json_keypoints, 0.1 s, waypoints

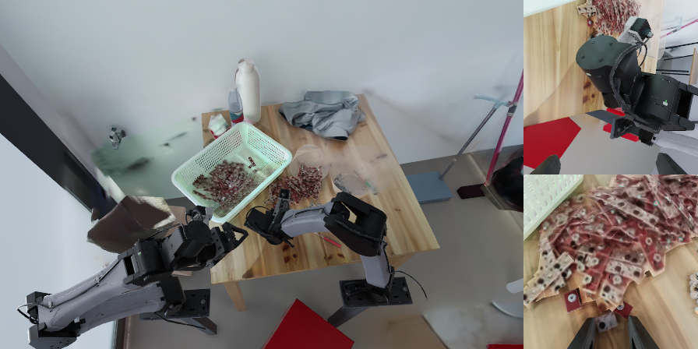R 282 -48 14, 72 -22 -66, -28 -96 2, 29. L 110 106 216, 39 -67 -62, 15 -62 77, 79. Camera -182 35 976, 55 -1 -84, -5 -100 -2
{"right": {"points": [196.1, -21.6, 93.5, 289.0, -24.5, 13.6, 275.2, -71.7, 14.5]}, "left": {"points": [62.2, 186.4, 290.7, 117.1, 74.9, 253.6, 101.9, 136.3, 177.8]}}

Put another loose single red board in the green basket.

{"right": {"points": [199.0, -18.0, 94.2, 288.6, -26.2, 12.8, 278.4, -61.8, 13.5]}, "left": {"points": [62.2, 186.8, 290.0, 117.0, 74.7, 253.4, 101.9, 136.8, 176.7]}}
